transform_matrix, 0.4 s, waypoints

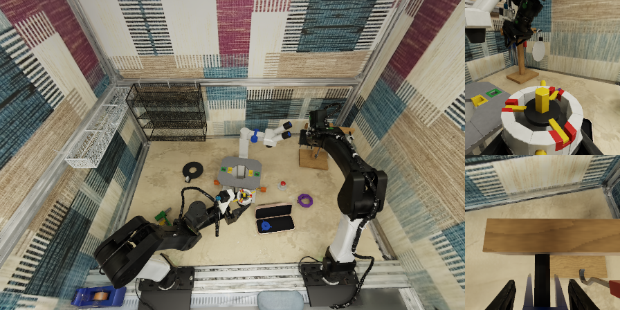R 528 -311 202, 63 -13 -77, -21 -98 0, 50. L 228 16 189, 43 -90 0, -90 -43 0, 56. Camera -112 56 884, 63 -1 -77, -3 -100 -1
right matrix: 0.750 -0.207 0.628 0.528 -0.160 -0.978 -0.132 -0.311 0.642 -0.002 -0.767 0.202; gripper: 0.050
left matrix: 0.002 -0.903 0.430 0.228 0.001 -0.430 -0.903 0.016 1.000 0.002 0.000 0.189; gripper: 0.056

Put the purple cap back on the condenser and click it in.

right matrix: 0.751 -0.208 0.627 0.468 -0.158 -0.978 -0.136 -0.309 0.641 0.003 -0.767 0.202; gripper: 0.056
left matrix: 0.002 -0.903 0.429 0.228 0.001 -0.429 -0.903 0.016 1.000 0.002 0.000 0.189; gripper: 0.050
